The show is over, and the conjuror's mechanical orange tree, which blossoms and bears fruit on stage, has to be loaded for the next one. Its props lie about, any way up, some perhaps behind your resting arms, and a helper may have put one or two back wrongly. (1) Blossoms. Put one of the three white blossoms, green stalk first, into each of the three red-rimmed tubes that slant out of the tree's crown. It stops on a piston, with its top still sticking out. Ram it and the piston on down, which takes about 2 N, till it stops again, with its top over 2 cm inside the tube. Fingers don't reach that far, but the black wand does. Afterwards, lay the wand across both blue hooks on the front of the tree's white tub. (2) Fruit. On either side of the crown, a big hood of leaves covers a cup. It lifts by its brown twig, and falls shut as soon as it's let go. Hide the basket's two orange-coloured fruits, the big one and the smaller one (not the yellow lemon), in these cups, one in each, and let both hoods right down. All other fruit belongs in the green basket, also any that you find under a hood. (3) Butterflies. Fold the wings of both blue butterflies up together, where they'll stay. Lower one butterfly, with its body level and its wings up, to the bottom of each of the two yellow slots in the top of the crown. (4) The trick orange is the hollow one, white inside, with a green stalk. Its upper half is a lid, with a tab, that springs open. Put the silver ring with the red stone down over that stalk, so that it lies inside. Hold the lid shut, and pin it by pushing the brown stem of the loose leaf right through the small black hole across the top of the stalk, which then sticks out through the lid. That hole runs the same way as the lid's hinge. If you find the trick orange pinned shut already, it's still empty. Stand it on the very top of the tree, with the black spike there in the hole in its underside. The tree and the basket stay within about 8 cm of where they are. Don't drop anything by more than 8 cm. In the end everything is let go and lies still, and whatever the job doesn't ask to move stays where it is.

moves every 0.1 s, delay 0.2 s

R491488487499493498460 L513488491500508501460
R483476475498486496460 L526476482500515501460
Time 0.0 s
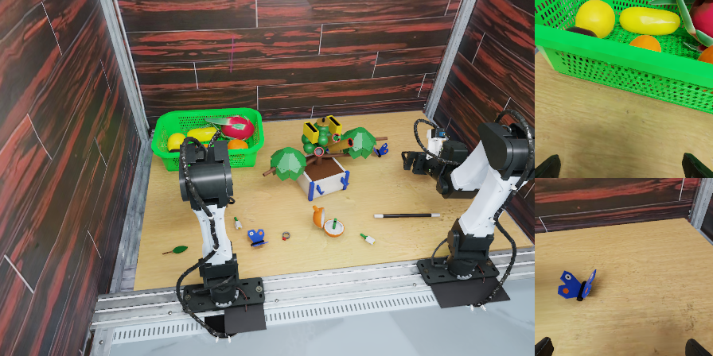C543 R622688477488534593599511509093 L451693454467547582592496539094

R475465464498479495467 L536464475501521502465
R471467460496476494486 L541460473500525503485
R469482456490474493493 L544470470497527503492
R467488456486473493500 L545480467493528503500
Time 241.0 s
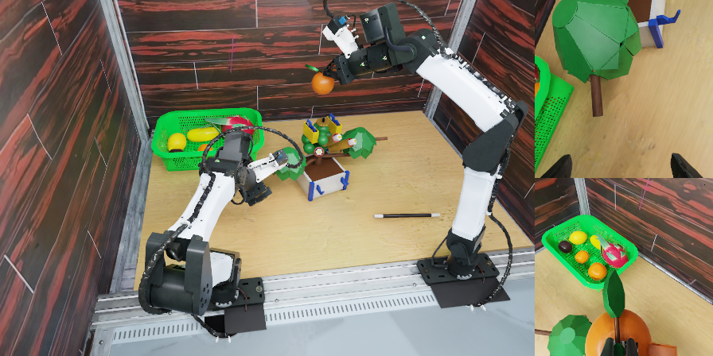C543 R538610466439555558567496574009 L495668422532570564552543426077

R508569501482498483493 L466474537506475500500
R507579488481496484493 L463477541505473500500
R507574484482496485493 L467474537507477501500
R508559482484496487493 L466475541508475501500
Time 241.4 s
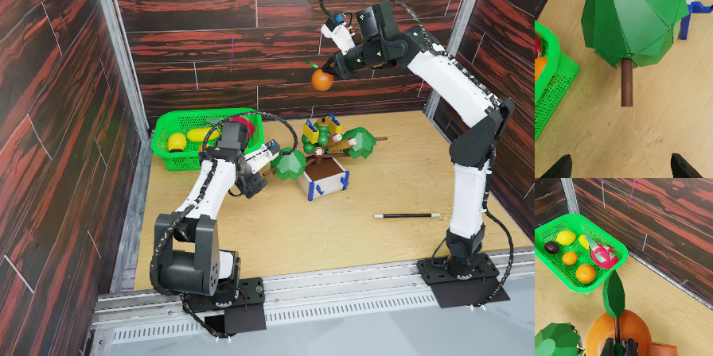C543 R538615473443558558569495572009 L489668429521575563565537434077

R508538482487496490493 L464476544507474502500
R508532482488496491493 L467474543509477502500
R509535480487496490493 L465476546508475502500
R510536479486496490493 L463476548508473502500
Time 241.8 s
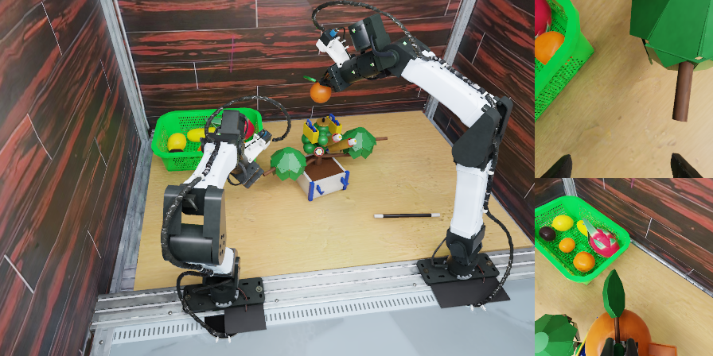C543 R537621474444561556568496573009 L484670437511580559576531443077

R510536479486496490493 L465475545509476503500
R510537479486496489493 L463477546507475503500
R510537479486496489493 L461478546506473503500
R510537479486497489493 L464476543507476503500
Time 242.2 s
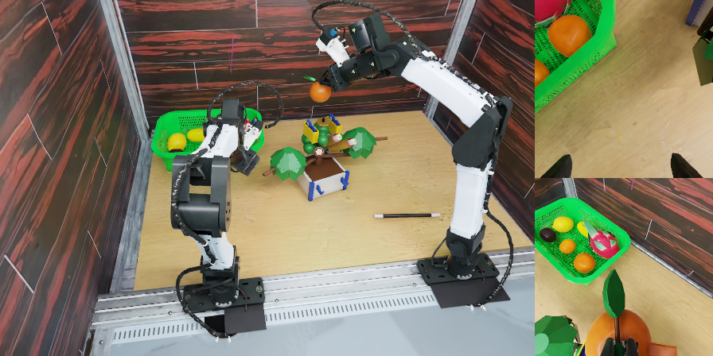C543 R537621474444560556568496573009 L480671446503583555585527455077

R510537480486497489493 L461480542506475504500
R511537480486497489493 L459482540504473504500
R511537481486497489493 L462480537505476504500
R511537480486497489493 L460483538504475504500
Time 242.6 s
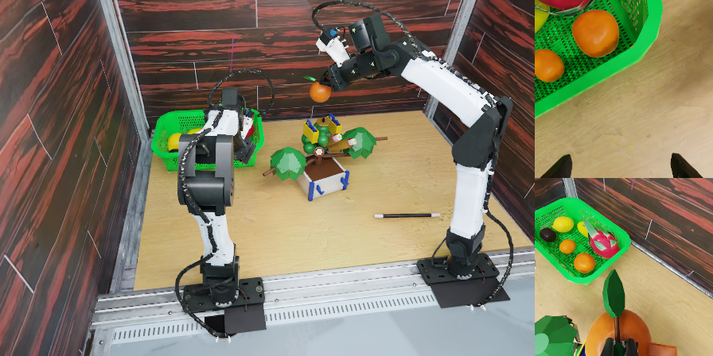C543 R537621474444560556568496573009 L474671457495586550592523469077

R511537480486497489493 L458484538502473504500
R511537480486497489493 L461482535503477505500
R511537480486497489493 L460484534503476505500
R511537480486497489493 L461485527501477505500
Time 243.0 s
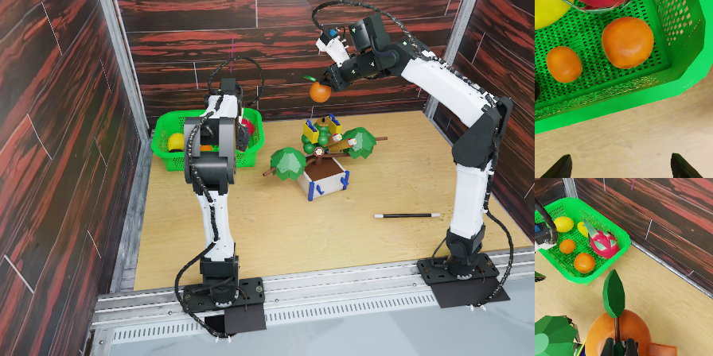C543 R537621474444560556568496573009 L469672469488589544597521486077

R511537480486497489493 L460483531502477505500
R511536481486497489493 L464484522503481506500
R512535482487498490493 L466485515503483506500
R511531484489498491493 L468484513503484507500
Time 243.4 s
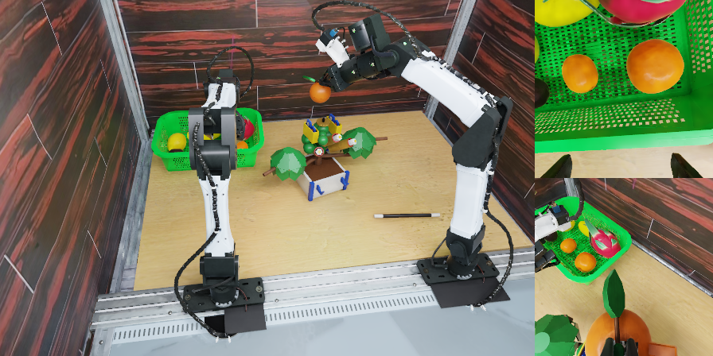C543 R537622473444562555567496574009 L465673477483592537598518499077

R510527486490499491493 L467482518504485507500
R509522487491499492493 L467484516504486507500
R509521488492499492493 L467486513503487507500
R510521488492499492493 L468485511504488507500
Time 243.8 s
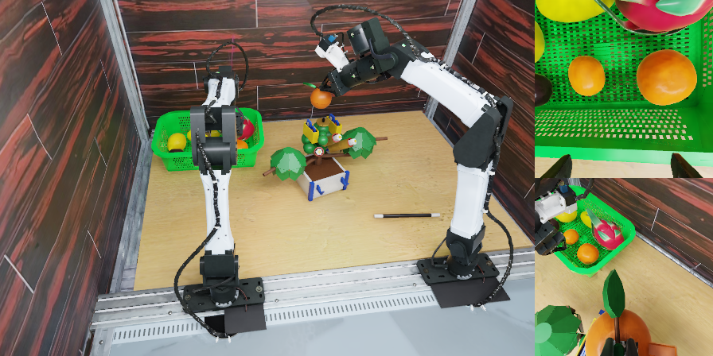C543 R537625472444564553567497574009 L463673480481593532598517507077

R510520488492499493493 L468484512504488508500
R510520488491499493493 L469484512504489508500
R509521488491499493493 L469484512505490508500
R509521488491499493493 L470485508505491508500
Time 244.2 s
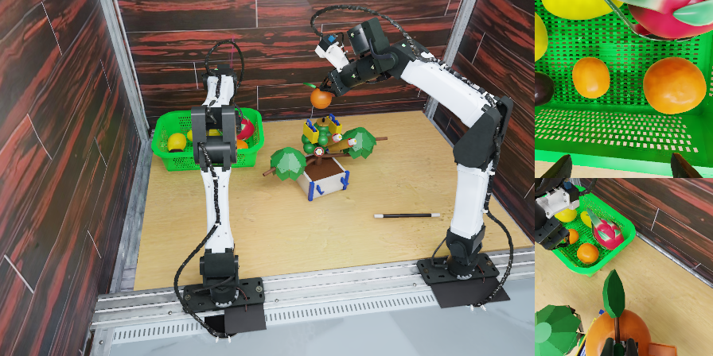C543 R537625471444564552566497575009 L462674482480594529598517512077

R509521488492500492493 L471484506505492508500
R509521488492500492493 L472483507506493508500
R510521489492500492493 L473482508507493509500
R510521489492500492493 L473483507507493509500
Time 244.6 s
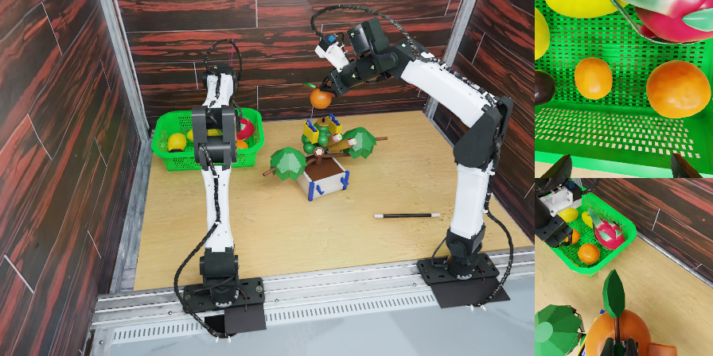C543 R537625471444564552566497575009 L461674483480594527598517513077

R510521489492500492493 L473483507507494509500
R510521489492500492493 L473483507507494508500
R510521489492500492493 L474483507507494508500
R510521489492500492493 L474483507507494508500
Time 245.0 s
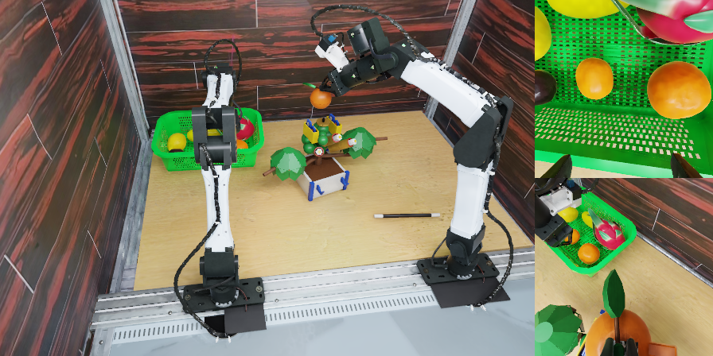C543 R537625471444564552566497575009 L461674483480594526598517514077

R510520490492500493493 L474483507507494508500
R509518491493500494493 L474483507507494508500
R507514493494500495493 L474483507507494508500
R506512494495500496493 L476484508506495508500
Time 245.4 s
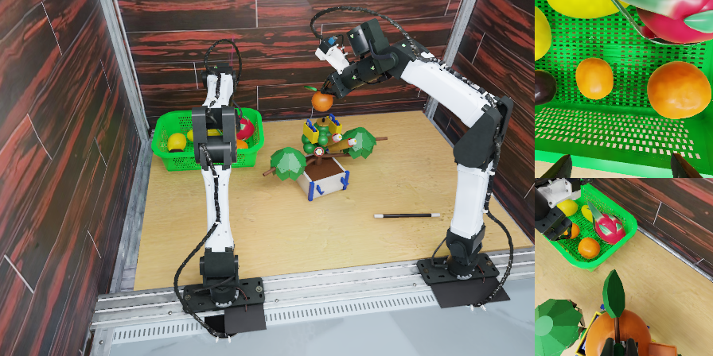C543 R538627470446567550566497575009 L460674483479594526597518515077

R505510494496500496493 L482484508506496507500
R505510495496500496493 L491486507505498505500
R505510495496500497493 L495491505504499503500
R505509495496500497493 L497493504503500503500
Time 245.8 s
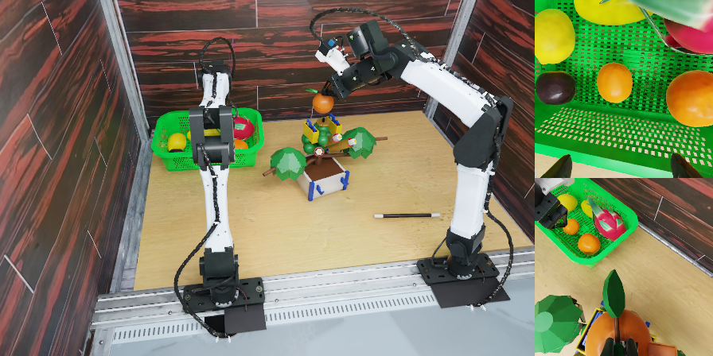C543 R539628470446568550566498575009 L455672483473592528596522519077

R505509495496500497493 L497493504503500502500
R505509495496500497493 L497493504503500502500
R505509495496500497493 L497493504503500502500
R504509495496500497493 L497493504503500502500
R504509495496500497493 L497493504503500502500
R504508496497500497493 L497493504503500502500
R504507497497500497493 L497493503503500502500
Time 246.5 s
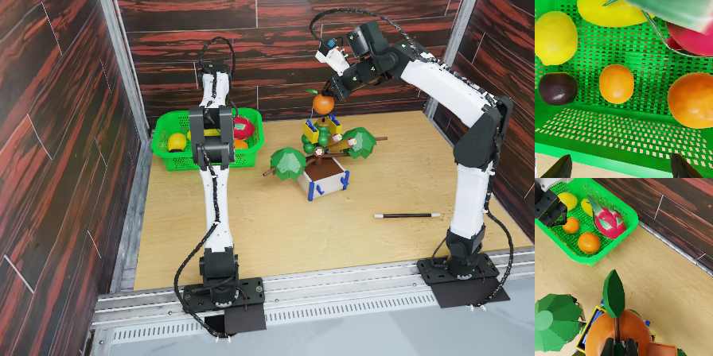C543 R539628469447569549566498575009 L455672484473592528596522519077

R503507497497500498493 L498494502502500502500
R503506497497500498493 L499495501
R503506497498500498493 L499495500
R502506497498500498493 L500495500
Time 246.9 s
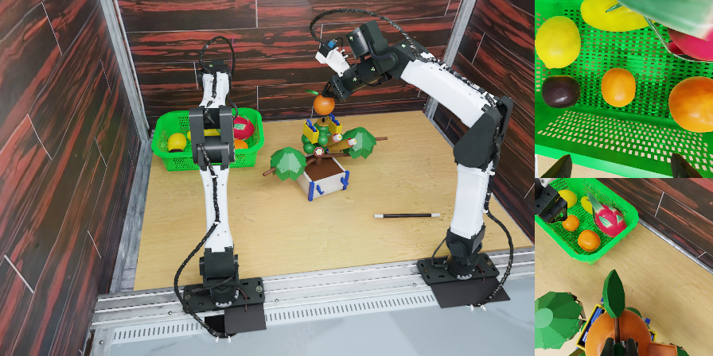C543 R539628469447570549566498575009 L454671484472591529595523520077

R502506497498500498493 L500495500
R503506498 L500495500
R503506498498500498493 L500495501
R503506497498500498493 L500495500
R503506497 L500496501
R503506497 L500496500
R503506498 L500496500
R503505498 L500496500
R502504498 L500496500
R502504497 L500496500
R502504498 L500496500
R502504498 L500496500
R502506498497500499493 L512491500507505497460
R502508498497500500493 L524486500512509495460
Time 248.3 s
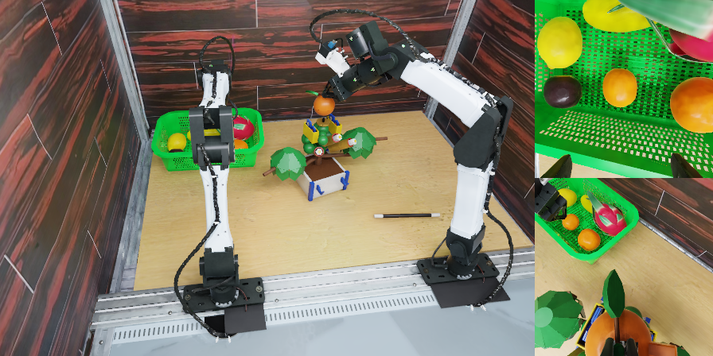C543 R539629469447570548566498575009 L454671484471591529595523520077

R502511498496500501493 L534481499517514492460
R501511498496500502493 L541474505521517490462
R499505500498500502493 L545474510523519489471
R498500502499501503493 L546478512523520489495
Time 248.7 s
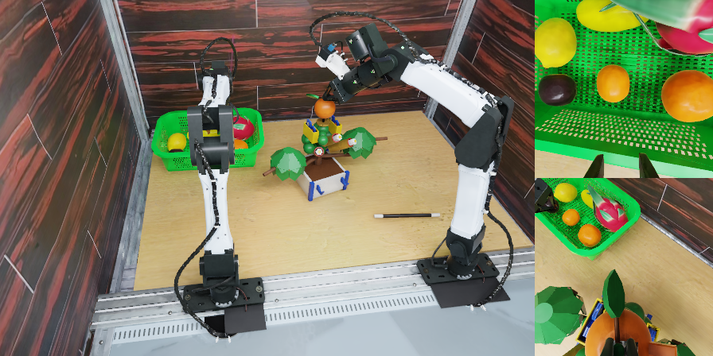C543 R540632468448572546565499576009 L459668481478589541597518515006

R498497502500501503493 L546481512522520489500
R499498502499501503493 L546480511522520489500
R500498501 L547477511523520489500
L547474510524521489500
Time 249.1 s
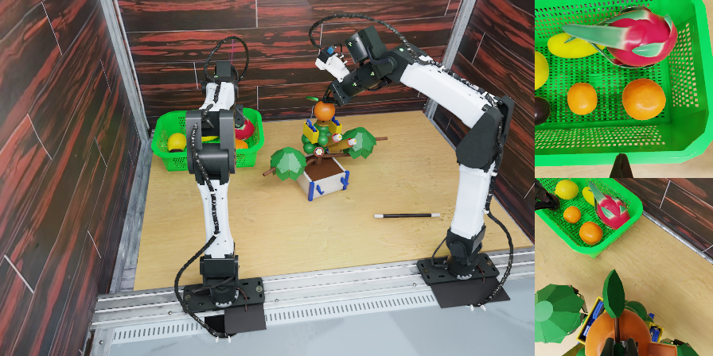C543 R540632468448572546565499576009 L470663481492580559600508502000

L548473509524521489500
L548471509524521488500
L548471508524521488500
L548470506525522489500
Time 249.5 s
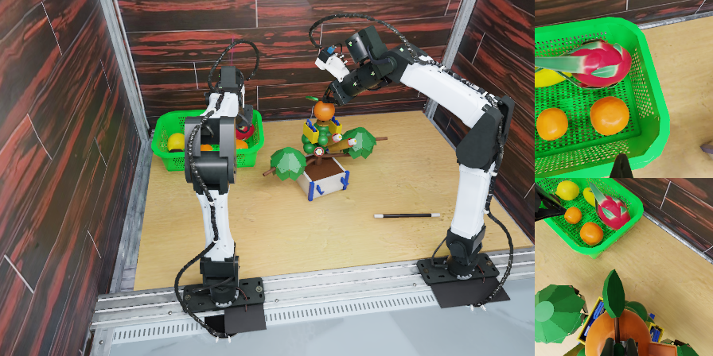C543 R540632468447572546565500576009 L481659481509568573599500487000

L549469505525522489500
L549467504526522489500
L549466503526522489500
L549465501527522489500
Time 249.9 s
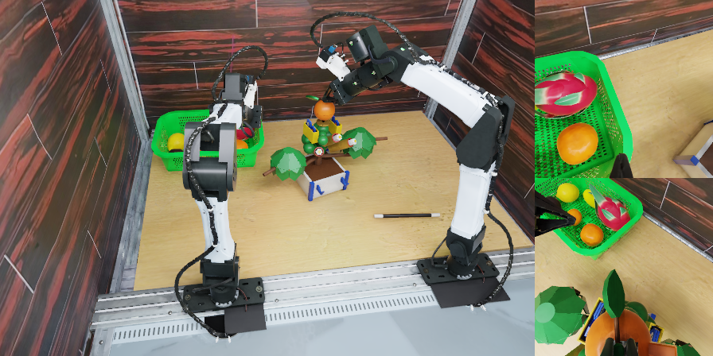C543 R540632468447571545566502575009 L493654482527552581596494471000

L549463500527522489500
L549462498527522488500
L537467498521517491500
L534471497519516491500
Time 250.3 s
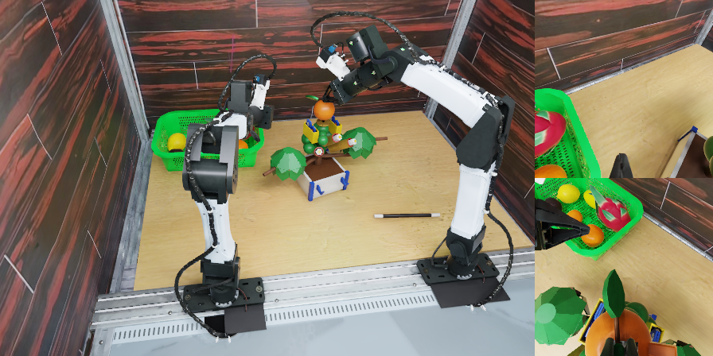C543 R540632468446571545566502575009 L504649483545533583589494454000

L531477496517515492500
L532483495516515492500
L526491496511513494500
L523496497509512495500
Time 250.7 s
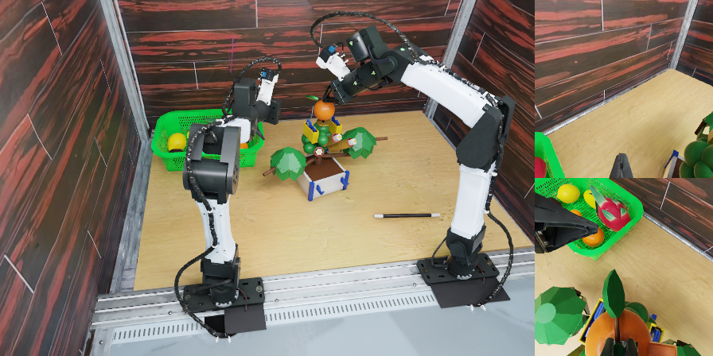C543 R540632468446571545566502575009 L511641482555515582583497445000

L521498496508511496500
L521499496507510496500
L520501495506510496500
L519501496506510496500
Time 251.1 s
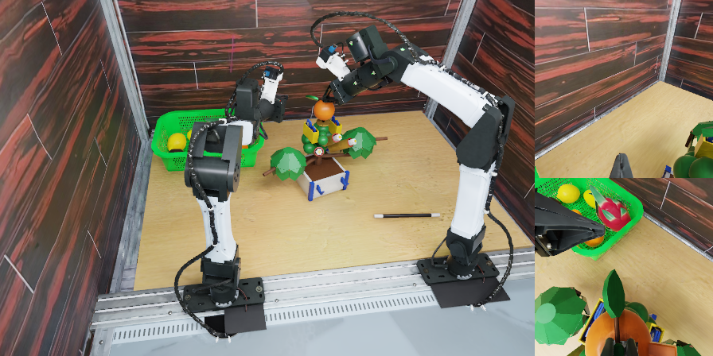C543 R540632468446571545566502575009 L515638483561507579579499439000

L518502496506509497500
L518503495506509497500
L516504495504508498500
L513505495503507498500
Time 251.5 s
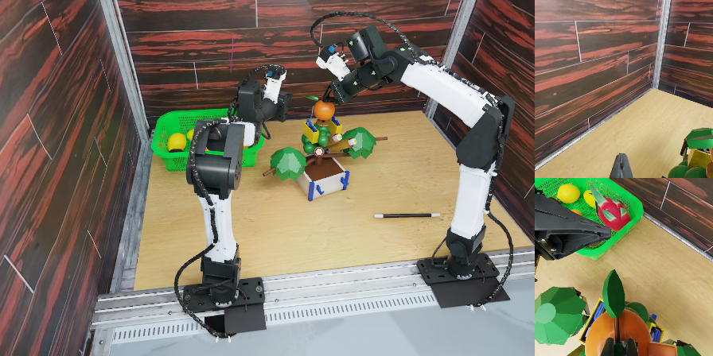C543 R540632468446571545566502575009 L518636483564501577577501436000

L510507496502506499500
L510508496501506499500
L509510497500506499500
L509511497500505499500
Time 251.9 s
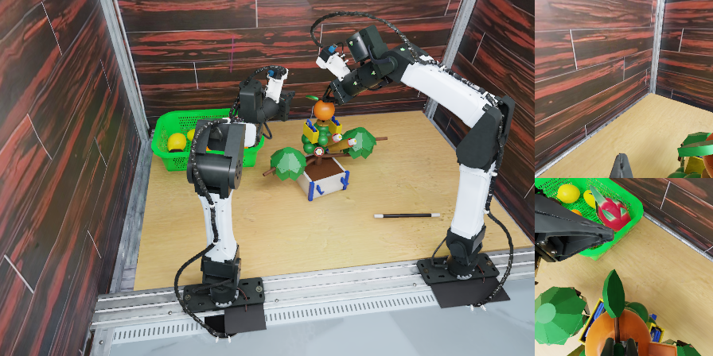C543 R540632468446571545566502575009 L519635482565498576576502435000

L509511497500505500500
L509510497500505500500
L508511497500505500500
L508511497500505500500
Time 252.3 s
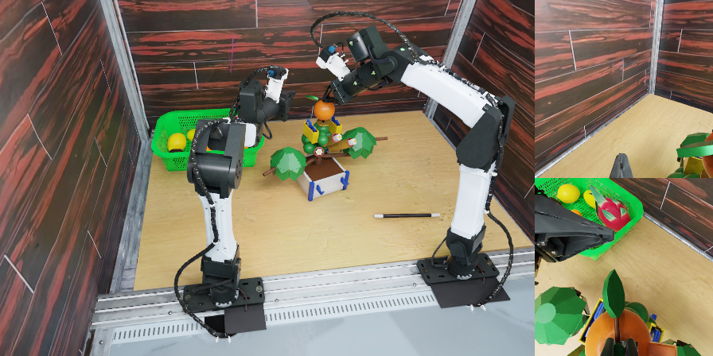C543 R540632468446571545566502575009 L520635482566498575575502434000

L509510497500505500500
L508511497499505500500
L508511497499505500500
L508511497499505500500
R500503501 L508511497499505500500
R501506501 L508511497500505500500
R501508501 L507509497500504499500
R501507501 L506506497
R500505500 L504501498
R499505499 L504500498
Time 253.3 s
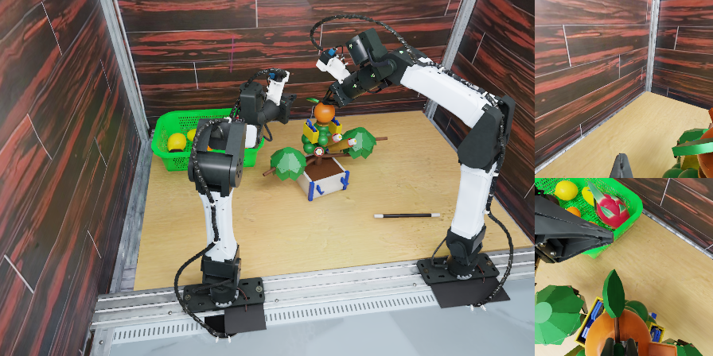C543 R540634468447572545566502575009 L521637482568499574574501432000

R499506499 L503501498
R499506499 L503502499
R499503499 L503502499
R499502499 L503502499
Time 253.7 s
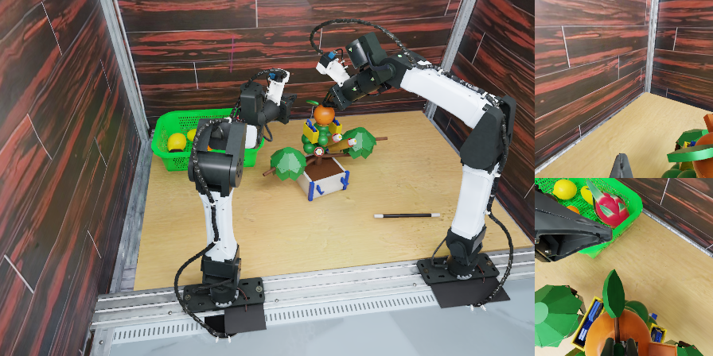C543 R540636469447571546566502575009 L521637482568498574574501432000

R499502499 L503502499
R499502499 L503502499
R499502499 L503502499
R499502499 L502502499
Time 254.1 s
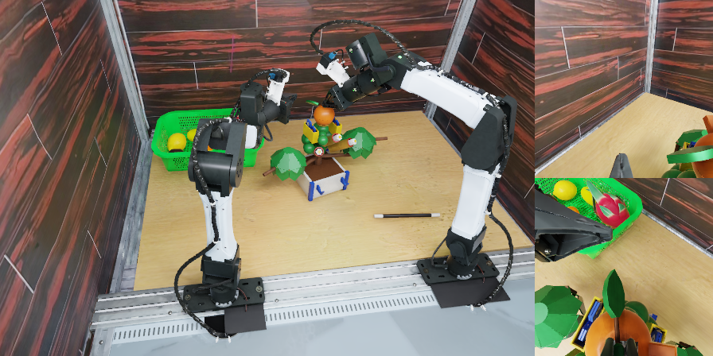C543 R540636469446571546566502575009 L521637482568498573573501432000

R499502499 L502502499
R499502499 L502502499
R499502499 L501502499
R499502499 L501502499
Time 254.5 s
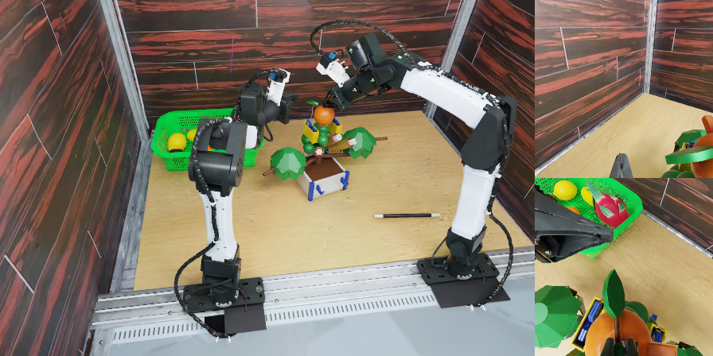C543 R540636469446571546566502575009 L521637482568498573573501432000

R499502499 L501502499
R499502499 L501502499
R500502499 L501502499
R500502499 L501502499
R500502499
R500502499
R500502499
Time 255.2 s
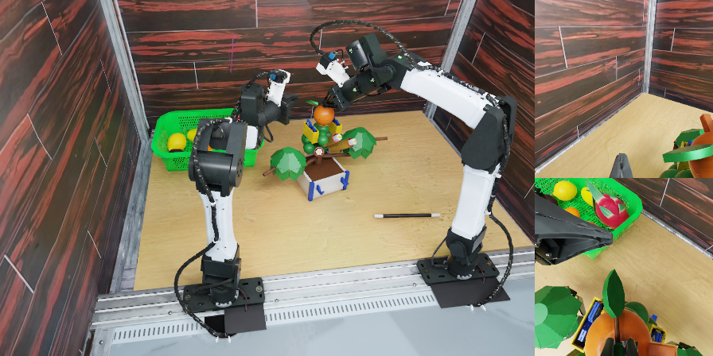C543 R540636469446571546566502575009 L522637481569498573573501431000

R500502499
R500502499
R500502499 L504501500
R500502499 L509502499
R500502499 L513502498
R500502499 L512502498
L506501501
R500502499 L499500503500497500500
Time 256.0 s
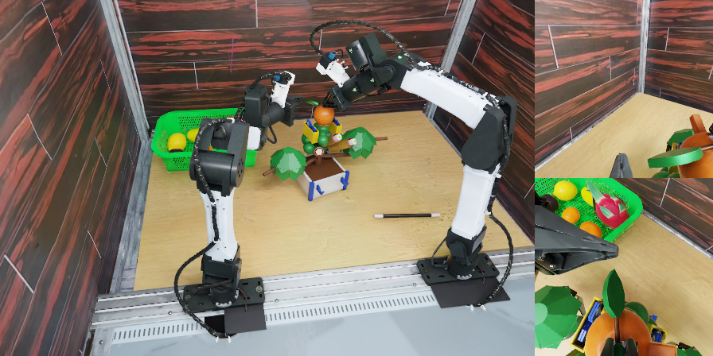C543 R540636469446571546566501575009 L526638480571498570570501429000

R500502499 L496499504500496500500
L495499504500497500500
L496499504500497500500
L497499503
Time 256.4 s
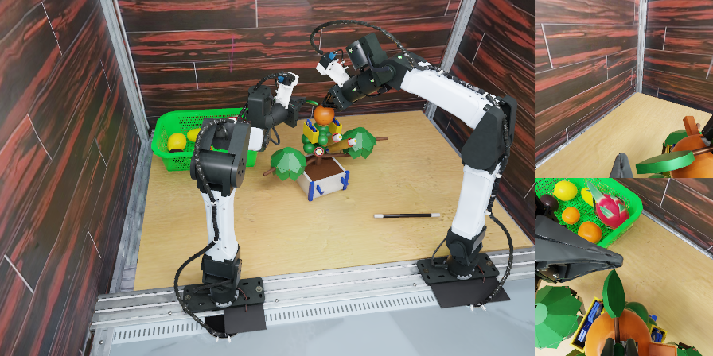C543 R540636469446571546566501575009 L527638480571498570570501429000

L499499502
L500499501
L501498500
L501498499
L500497499500497500500
L501496498
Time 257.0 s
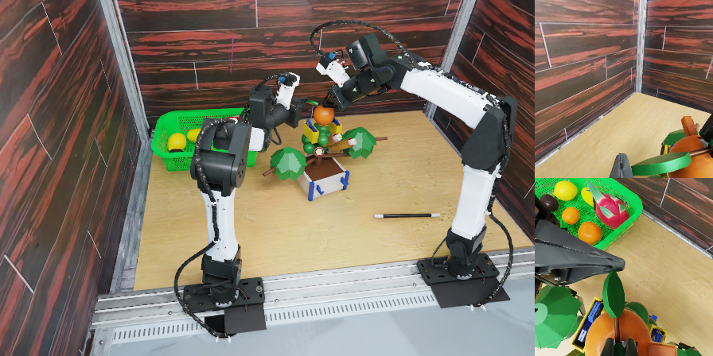C543 R540636469446571546566501575009 L528639479571498571571500429000

L502494497
L502493497
L502492496
L501492496
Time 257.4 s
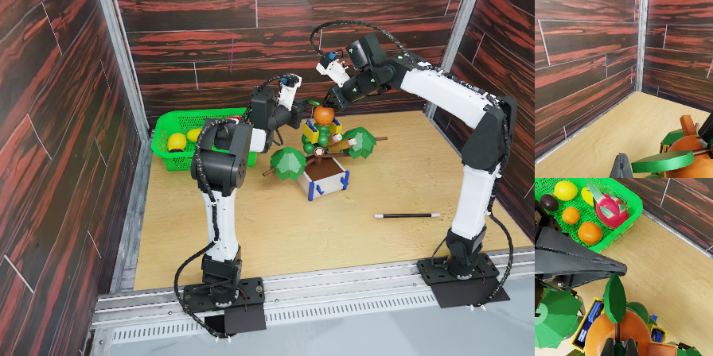C543 R540636469446571546566502575009 L529640479570499571571500430000

L500492496
L500491496
L500491496
L500491496
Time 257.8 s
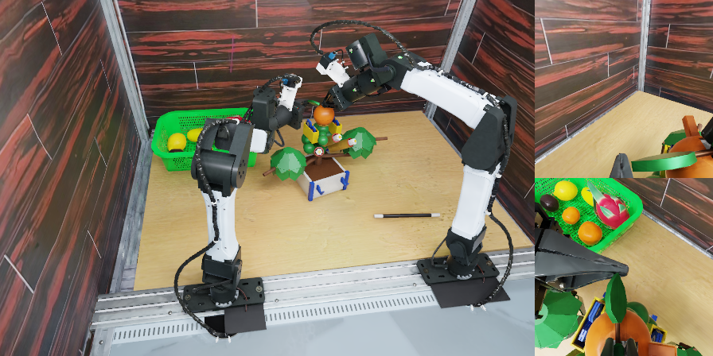C543 R540636469446571546566502575009 L530640479569499572572500431000

L500491496
L500491496
L500491496
L500492496
L500494497
hold
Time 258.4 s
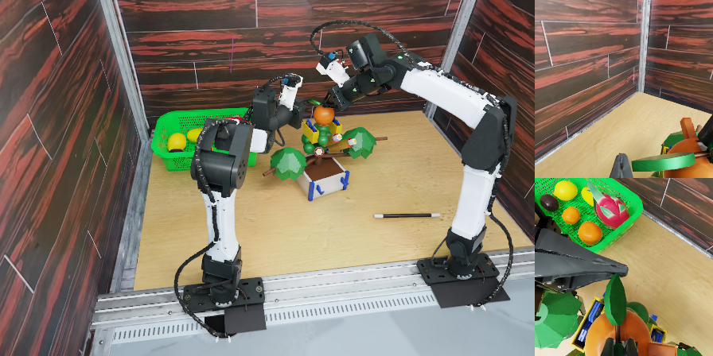C543 R540636469446571546566502575009 L530638478569498572572501431000

L498502501
L498502501
L498503501
L498502501
L498502501
L498502501
L498502501
L498502501
L498502501
L498501501
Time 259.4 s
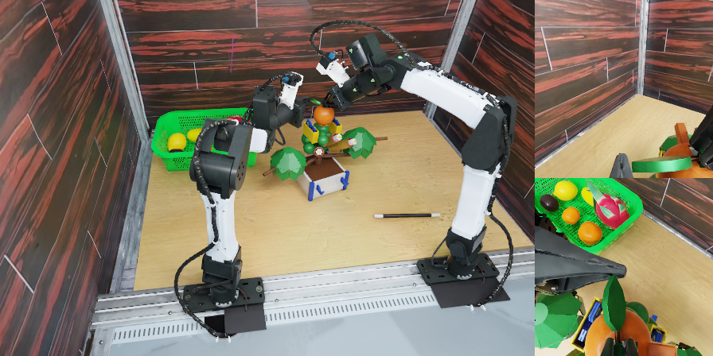C543 R540636469446571546566502575009 L530637478569498572572501431000

hold
hold
hold
L493500505
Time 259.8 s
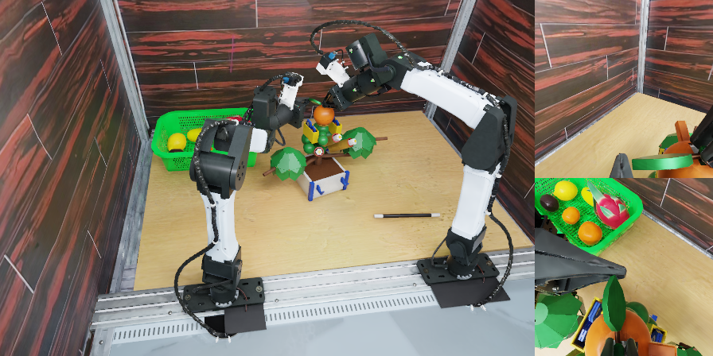C543 R540636469446571546566502575009 L530638478569499572572500431000

L486501510
L476506513497497502540
L469509514493494504540
R500500500 L467514511488490506540
L466513508485488508538
R500499500500500500524 L464510506485486509530
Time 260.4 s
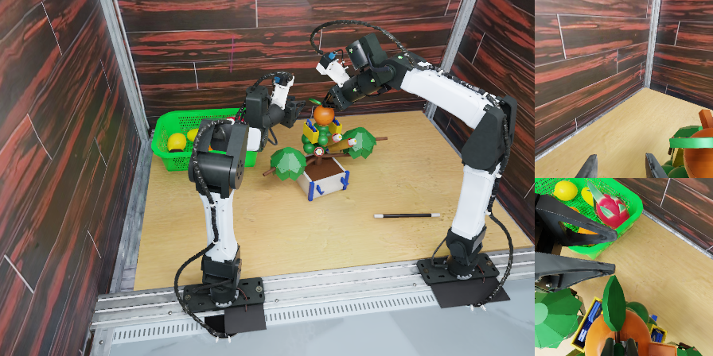C543 R540636469446571546566502575009 L521642481565506576576496435046

R500499500500500500524 L460510507484484510512
R502489498500500500518 L458516507482483511500
R504477498 L457521507480483512500
R506466497 L457522506480483512500
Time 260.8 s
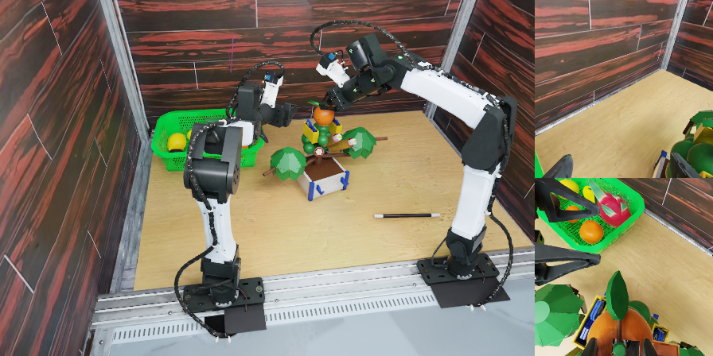C543 R540637468446571545566502575031 L511645482553523582585493447075

R505460499 L456522504480483512500
R511473496502499499500 L456522503480483512500
R518488492500497497500 L456524503479483512500
R526509489499494495500 L459525503480484511500
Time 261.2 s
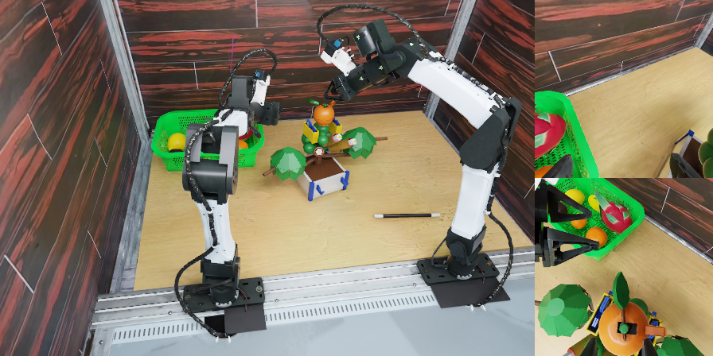C543 R542624465444570545565503576031 L499649483536543583593493464075

R530515486501491497500 L463529503481486510500
R532517483503489498500 L466533502481487510500
R527511485506487500500 L468531502481488509500
R522508489509486502500 L468527503482488509500
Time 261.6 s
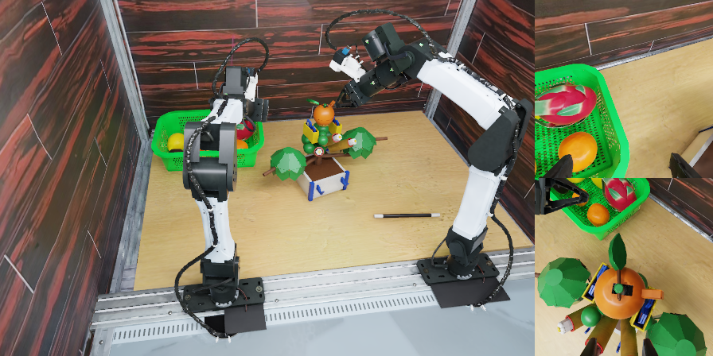C543 R553634459448578535560505580031 L489652483520558579597496478075

R520510490509486502500 L467524503483488508500
R520514490508486502500 L467525502483488508500
R520514491508486501500 L467526501483487508500
R520515491508485501500 L468526500482487508500
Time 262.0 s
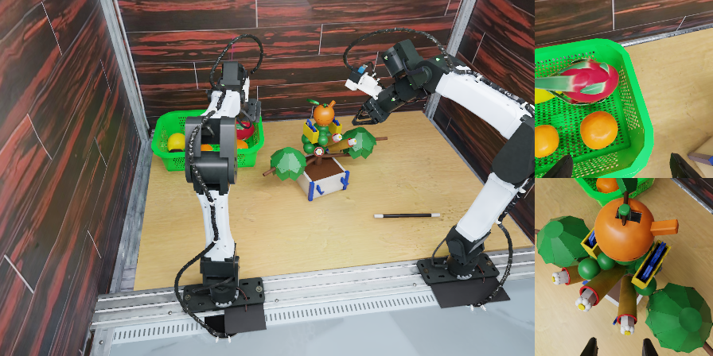C543 R563642453445579528551505586031 L481655484508569572599500489075

R519517491508485501500 L467526499482487508500
R520520490507485501500 L467526499482487508500
R520521489507485500500 L466527497482486507500
R511511495507489501500 L475524496486490506500
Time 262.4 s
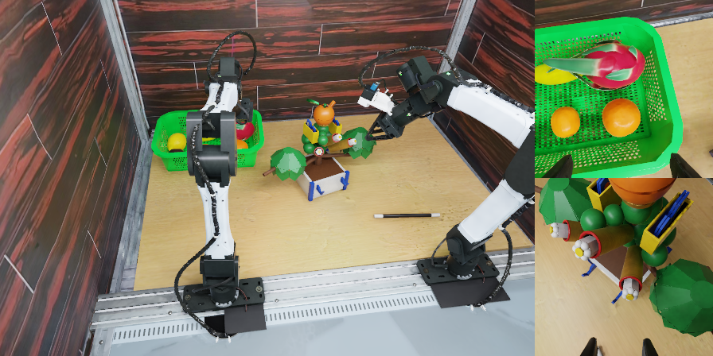C543 R572651447443580522541504591031 L473659485496578563600506499075

R510512495507489501500 L475523495485490506500
R513517494506489501500 L473523496485489506500
R519526491505488500500 L469523499484487507500
R513517495505490500500 L474523496486490506500
